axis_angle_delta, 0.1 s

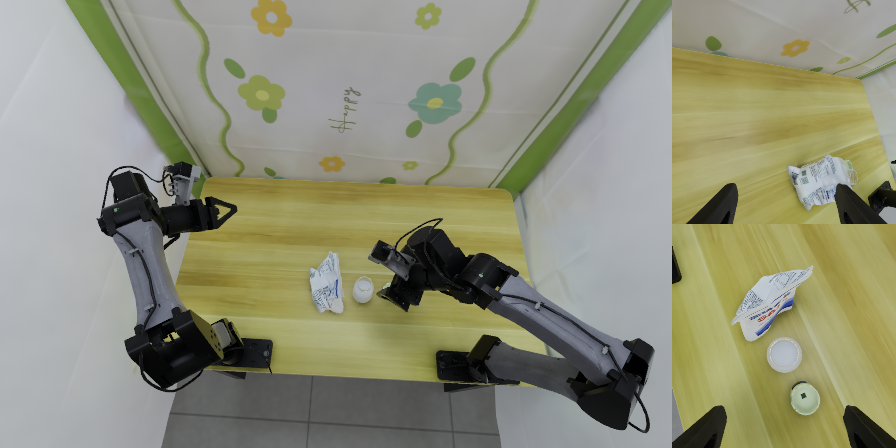R 156 -66 181, 21 55 -81, 93 -38 -2, 82. L 270 322 257, 58 -57 -58, -20 -79 58, 67. Camera -121 42 946, 47 2 -88, 6 -100 0

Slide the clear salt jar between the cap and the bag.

right position: -0.1 0.1 0.8; rotation: 0.89 -0.43 0.14 1.5; gripper: 8.2
left position: 0.0 0.0 0.0; rotation: -0.16 -0.87 -0.46 0.1; gripper: 6.8
